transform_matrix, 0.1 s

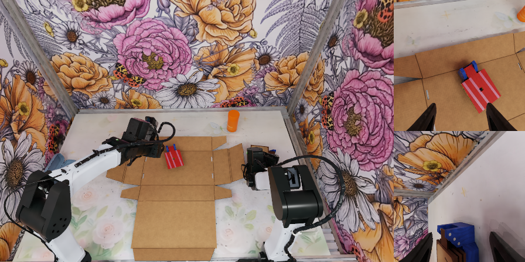R 385 -405 52, 55 -68 -48, -56 13 -82, 70. L 423 92 140, 57 -29 -77, -30 -94 13, 59. Camera -119 -69 897, 63 -1 -77, -2 -100 0
right matrix: -0.623 -0.558 0.548 0.385 -0.718 0.131 -0.684 -0.405 0.310 -0.819 -0.482 0.052; gripper: 0.070
left matrix: 0.761 -0.303 0.574 0.423 -0.160 -0.944 -0.288 0.092 0.629 0.128 -0.767 0.140; gripper: 0.059

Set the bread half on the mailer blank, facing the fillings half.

right matrix: -0.567 -0.601 0.563 0.382 -0.759 0.115 -0.641 -0.403 0.320 -0.791 -0.521 0.062
left matrix: 0.757 -0.303 0.578 0.424 -0.156 -0.944 -0.291 0.091 0.634 0.130 -0.762 0.141; gripper: 0.060
